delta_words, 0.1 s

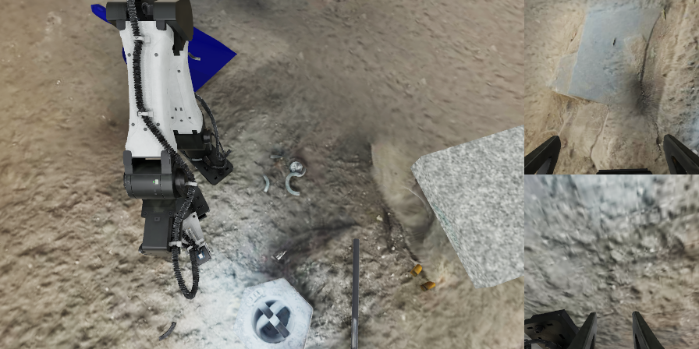R -158 699 192, -1 100 3, -87 0 -48, 32. L 219 464 -416, -34 89 -30, -68 -1 74, 94. Camera 772, 0 92 39, 100 0 0

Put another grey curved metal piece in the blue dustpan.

R right 77 down 2 away 17 tipnear 1 ccw 22 tipright 1 close 1 L right 0 tipaway 0
